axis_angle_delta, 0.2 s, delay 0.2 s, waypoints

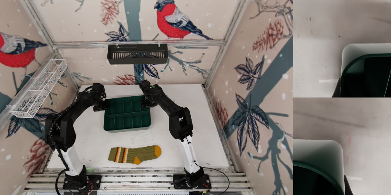R 454 -70 108, 30 7 -95, 9 -99 -5, 3. L 433 227 112, 34 -10 -93, 6 -99 13, 3. Camera -124 -67 888, 64 1 -77, 0 -100 -2

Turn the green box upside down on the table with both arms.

right position: 0.5 -0.8 6.8; rotation: 0.17 -0.99 -0.03 22.7; gripper: 0.0
left position: 0.0 -0.9 6.5; rotation: 0.21 -0.98 0.06 20.7; gripper: 0.0
